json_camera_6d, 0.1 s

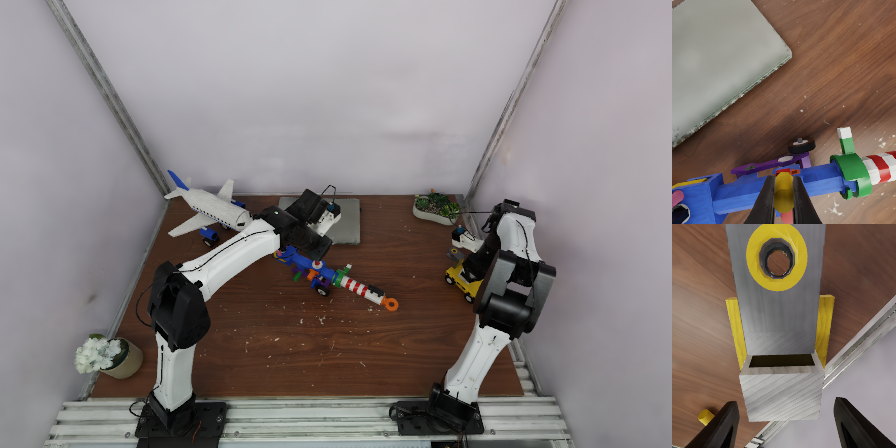R 410 139 924, 0 62 78, 81 -46 36, 68. L -40 64 891, 31 25 92, 77 50 -40, 14. Camera 896, 1 -63 -78
{"right": {"position": [0.410, 0.139, 0.924], "rotation": [-0.585, -0.634, 0.505, 0.811, -0.457, 0.365], "gripper": 0.068}, "left": {"position": [-0.040, 0.064, 0.891], "rotation": [0.560, -0.828, 0.032, 0.766, 0.503, -0.399], "gripper": 0.014}}

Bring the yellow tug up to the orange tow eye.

{"right": {"position": [0.407, 0.141, 0.928], "rotation": [-0.585, -0.635, 0.504, 0.811, -0.455, 0.368], "gripper": 0.069}, "left": {"position": [-0.040, 0.064, 0.891], "rotation": [0.559, -0.828, 0.030, 0.767, 0.503, -0.399], "gripper": 0.013}}
